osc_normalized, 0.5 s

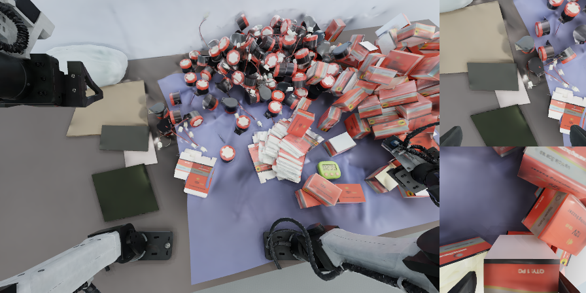R 215 -556 89, 52 -42 -75, 41 -64 65, 66. L 278 274 317, 50 0 -87, 0 -100 0, 94. Camera 58 -3 561, 41 0 -91, 0 -100 0

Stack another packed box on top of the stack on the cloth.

[-0.002, -0.001, 0.005, -0.001, -0.005, 0.006, 0.03, 0.000, 0.000, 0.000, 0.000, 0.000, 0.000, -1.00]
